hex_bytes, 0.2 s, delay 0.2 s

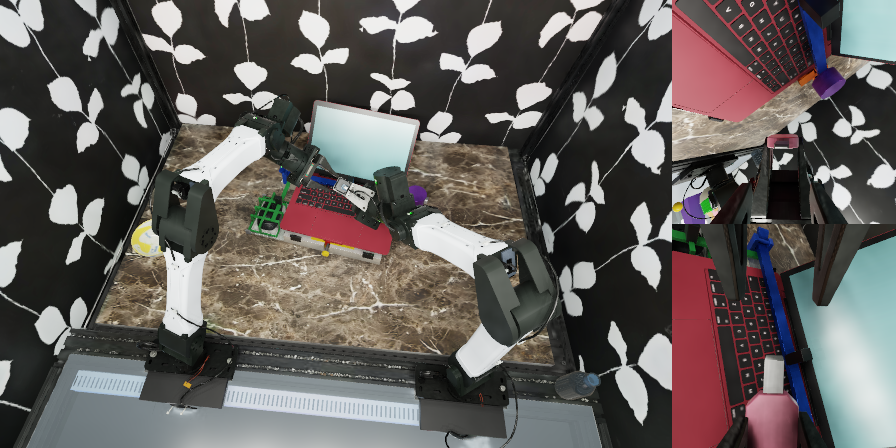R 70 758 563, -41 59 70, 47 -52 72, 29. L -5 721 587, 78 63 -7, 48 -52 71, 35. Camera 909, 1 84 54, 100 -2 0

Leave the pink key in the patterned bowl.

800800800800800800FFF8067F787D7ED80C810A5F
